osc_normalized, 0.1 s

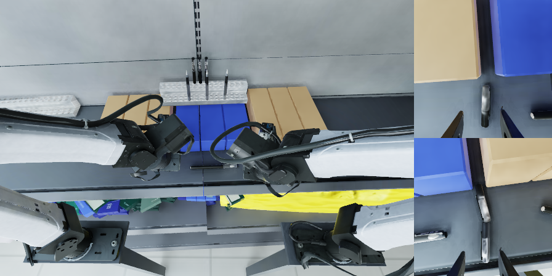R 195 -144 37, 50 -6 -87, -11 -99 1, 36. L 224 122 33, 49 0 -87, -2 -100 -1, 39. Camera -84 0 557, 59 0 -80, 1 -100 0

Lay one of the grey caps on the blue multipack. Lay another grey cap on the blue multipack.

[0.000, -0.005, -0.023, 0.000, 0.006, 0.006, 0.21, -0.005, -0.011, -0.023, 0.001, 0.000, -0.023, 0.17]
